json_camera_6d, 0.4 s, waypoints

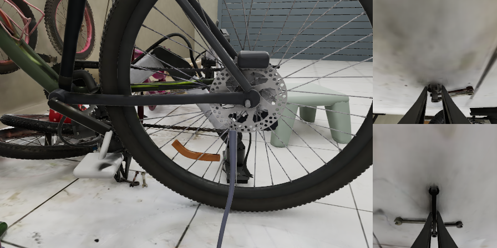R 142 -155 1910, 1 95 31, 100 2 -9, 7. L -202 164 947, 22 97 12, 60 -23 77, 24. Camera 470, 0 -95 -32
{"right": {"position": [0.142, -0.155, 1.910], "rotation": [0.097, -0.307, 0.947, 0.995, 0.023, -0.095], "gripper": 0.007}, "left": {"position": [-0.202, 0.164, 0.947], "rotation": [-0.771, 0.092, 0.630, 0.598, -0.231, 0.767], "gripper": 0.024}}

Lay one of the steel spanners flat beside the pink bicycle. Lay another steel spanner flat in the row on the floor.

{"right": {"position": [0.146, -0.152, 1.909], "rotation": [0.106, -0.293, 0.950, 0.994, 0.032, -0.101], "gripper": 0.000}, "left": {"position": [-0.207, 0.130, 0.941], "rotation": [-0.776, 0.072, 0.627, 0.595, -0.251, 0.764], "gripper": 0.000}}
